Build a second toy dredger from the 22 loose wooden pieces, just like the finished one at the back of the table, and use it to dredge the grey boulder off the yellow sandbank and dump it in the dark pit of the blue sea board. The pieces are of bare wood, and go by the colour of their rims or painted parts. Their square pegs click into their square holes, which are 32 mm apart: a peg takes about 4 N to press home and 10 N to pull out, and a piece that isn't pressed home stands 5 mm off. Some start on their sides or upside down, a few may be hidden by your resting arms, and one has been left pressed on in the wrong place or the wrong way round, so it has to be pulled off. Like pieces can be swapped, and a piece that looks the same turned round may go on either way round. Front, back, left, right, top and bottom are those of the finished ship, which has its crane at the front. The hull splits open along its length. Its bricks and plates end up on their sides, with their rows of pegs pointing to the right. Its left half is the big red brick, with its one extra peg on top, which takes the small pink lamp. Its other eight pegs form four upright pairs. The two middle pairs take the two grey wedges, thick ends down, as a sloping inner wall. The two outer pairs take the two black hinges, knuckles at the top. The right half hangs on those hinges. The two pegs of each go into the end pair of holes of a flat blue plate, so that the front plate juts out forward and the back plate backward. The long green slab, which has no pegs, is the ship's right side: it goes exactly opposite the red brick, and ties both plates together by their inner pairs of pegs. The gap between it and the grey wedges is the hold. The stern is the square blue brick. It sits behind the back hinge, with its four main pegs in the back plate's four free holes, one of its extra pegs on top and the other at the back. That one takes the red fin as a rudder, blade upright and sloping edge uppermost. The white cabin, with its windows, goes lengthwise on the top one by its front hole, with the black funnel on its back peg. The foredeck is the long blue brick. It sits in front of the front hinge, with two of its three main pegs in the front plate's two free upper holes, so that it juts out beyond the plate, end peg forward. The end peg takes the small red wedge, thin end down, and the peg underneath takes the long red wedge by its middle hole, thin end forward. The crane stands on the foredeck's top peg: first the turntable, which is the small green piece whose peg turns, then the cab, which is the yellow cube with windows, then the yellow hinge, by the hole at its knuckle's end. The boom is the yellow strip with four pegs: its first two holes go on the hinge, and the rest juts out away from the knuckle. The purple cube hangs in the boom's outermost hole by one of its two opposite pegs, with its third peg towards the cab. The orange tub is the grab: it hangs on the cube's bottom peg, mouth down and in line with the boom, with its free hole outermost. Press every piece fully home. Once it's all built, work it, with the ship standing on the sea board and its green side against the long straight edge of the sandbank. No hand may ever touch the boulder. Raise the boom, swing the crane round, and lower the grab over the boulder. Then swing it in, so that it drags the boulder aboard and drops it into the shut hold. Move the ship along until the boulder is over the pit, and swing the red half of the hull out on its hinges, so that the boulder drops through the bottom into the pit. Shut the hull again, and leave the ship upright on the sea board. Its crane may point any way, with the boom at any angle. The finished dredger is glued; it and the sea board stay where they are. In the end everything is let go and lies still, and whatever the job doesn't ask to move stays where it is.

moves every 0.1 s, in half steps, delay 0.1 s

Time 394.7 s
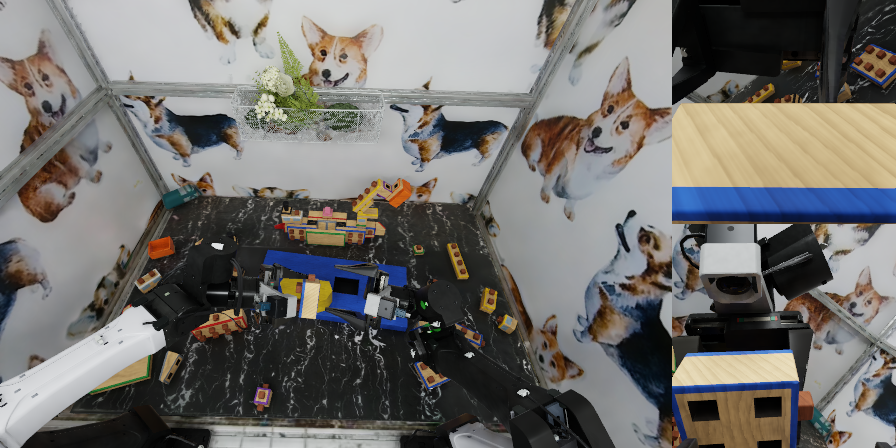C550 R501630322402485513519439577077 L490641323592535515490561421064

R574528624436554498500 L465614512446462541490
R583536634430562497500 L449654510429450555490
R601554625426568494500 L429676495422444567490
R613566617422572492500 L411678483422440574490
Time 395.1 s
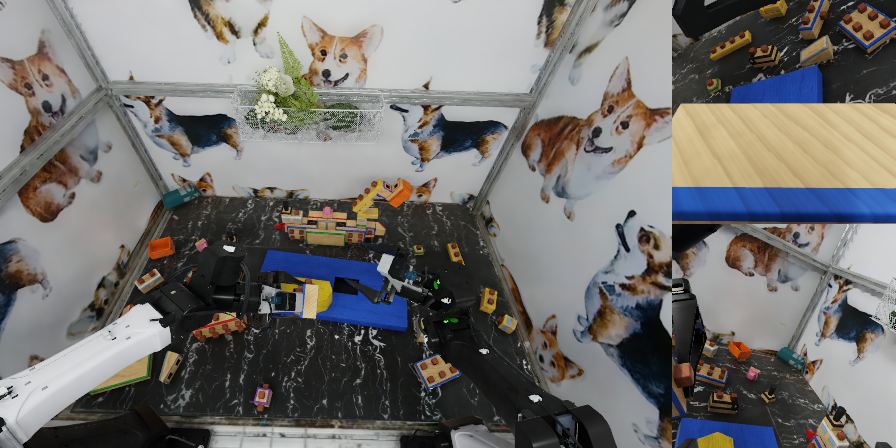C550 R513633340410494542541460582077 L485654324582554519495540409063

R630584593416576487500 L392664465428440580490
R640596572412578484500 L378654452432440585490
R651608534410578481500 L369630441440444586490
R655616501408576478500 L363610436447448586490
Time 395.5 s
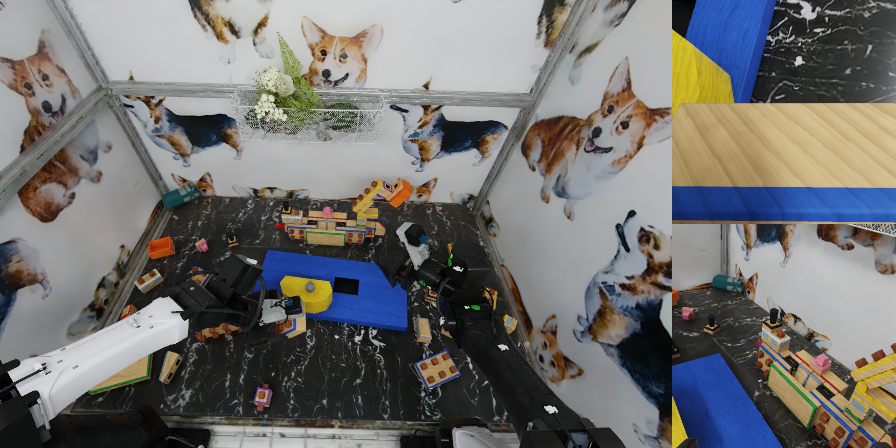C550 R533642355433520572570485570077 L472677319551585514513508401063

R653614459406572474500 L362584434456454585490
R648606427407566473500 L363564433461458582490
R636592391409558472500 L370548436468466577490
R624582366409554472500 L375534437471472575490
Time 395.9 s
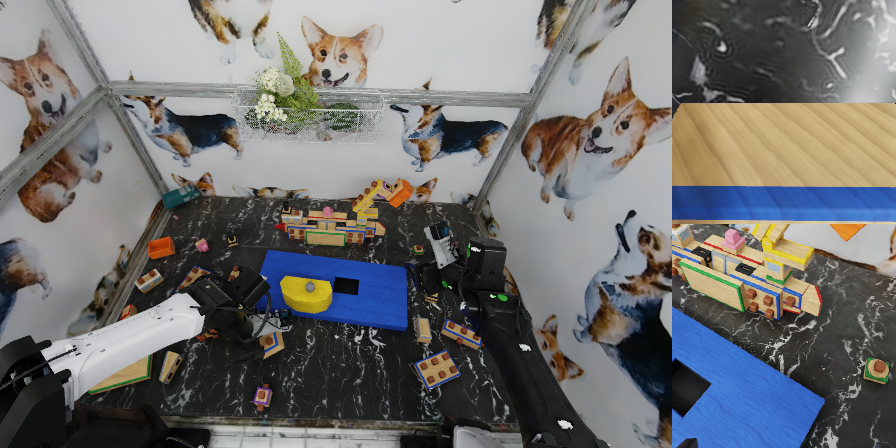C550 R556655351467558574591500541077 L454689311514599501534496406063

R598564359417544477500 L389526442477478569490
R578548358424534481500 L397522444479482562490
R554532379441524487500 L417522452483488550490
R536518403454516490500 L432526459485492539490
